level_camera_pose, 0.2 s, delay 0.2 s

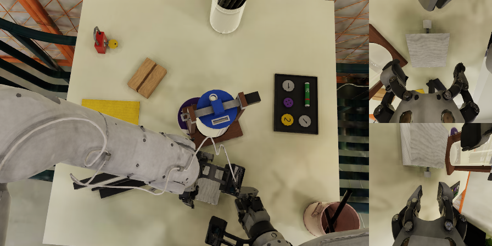R 145 863 11, -27 67 69, 12 -69 72, 38. L 34 848 49, 25 97 -7, -27 0 -96, 120. Camera 915, 0 97 23, 100 0 0
R536716253473567569512431572038 L508712262525597493473500404120

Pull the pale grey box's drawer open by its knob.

R533716251469565569518433572037
